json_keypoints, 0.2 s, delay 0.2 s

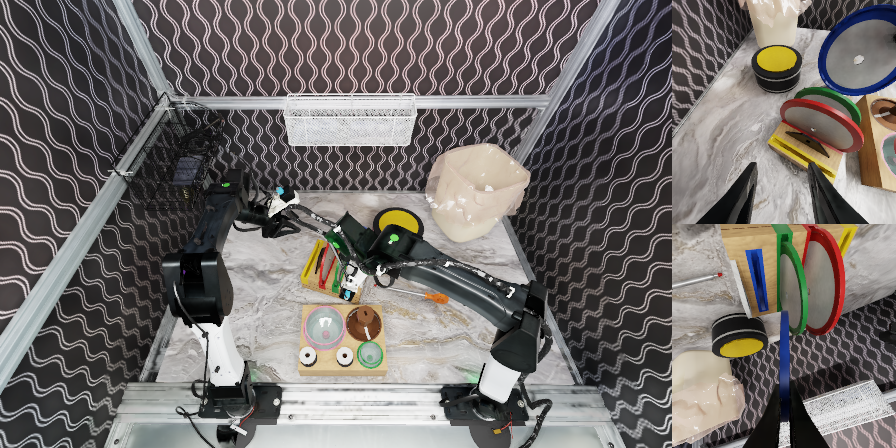R 302 5 242, 66 6 -75, 25 92 30, 7. L 412 184 209, 19 -79 -58, -97 -23 0, 44. Camera -130 56 870, 63 1 -77, 1 -100 -1
{"right": {"points": [222.8, -2.1, 332.3, 298.3, -6.8, 238.2, 305.1, 17.6, 246.1]}, "left": {"points": [389.8, 279.8, 278.3, 381.1, 177.0, 209.1, 443.6, 192.0, 208.8]}}

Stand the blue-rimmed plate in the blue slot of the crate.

{"right": {"points": [228.6, 16.5, 322.6, 301.5, -7.0, 229.7, 307.7, 11.9, 231.9]}, "left": {"points": [389.8, 279.8, 278.4, 380.7, 176.9, 209.1, 444.0, 192.1, 208.9]}}
